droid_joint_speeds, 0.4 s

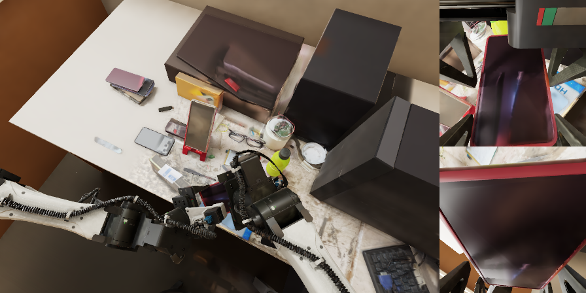R joints 51 90 78 -54 -12 95, 206 -3 176, 8 43 -90, -65 -66 -37, 94. L joints -77 65 40 -18 -38 -3, 168 34 173, 73 -42 -54, -66 -65 -39, 86. Camera 84 -32 794, 36 17 -92, 42 -91 0

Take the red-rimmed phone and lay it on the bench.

[0.01, 0.00, 0.00, 0.00, 0.00, 0.00, 0.42, 0.00, 0.00, 0.00, 0.00, 0.00, 0.00, 0.52]
